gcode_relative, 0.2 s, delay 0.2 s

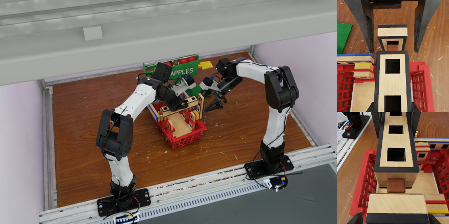R 275 -94 170, -16 85 -51, 98 18 -2, 70. L 259 -3 216, 13 -69 -71, -98 -19 0, 31. Camera -598 311 1164, 65 -19 -74, -27 -96 1

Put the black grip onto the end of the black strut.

T1 G91 G1 X0.0 Y0.0 Z0.0 A0.0 B0.0 C0.0 S28.8
T2 G91 G1 X0.0 Y0.0 Z0.0 A0.0 B0.0 C0.0 S0.0
